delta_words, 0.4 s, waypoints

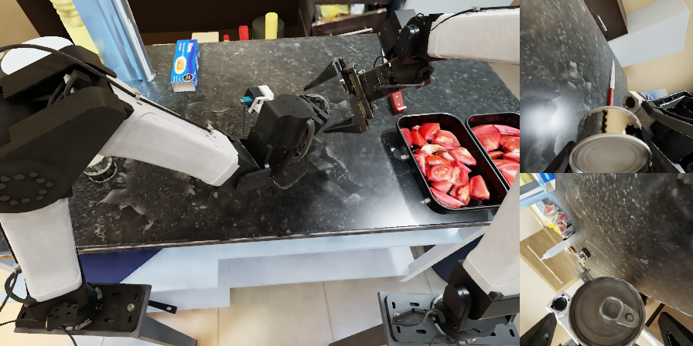R 119 418 441, -84 54 1, 47 73 -50, 95. L 98 423 430, 47 28 84, 44 -90 6, 64. Camera 562, -1 83 56, 100 1 0

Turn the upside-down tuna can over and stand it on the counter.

R left 8 down 6 away 2 tipaway 0 open 1 L tipaway 0 close 41
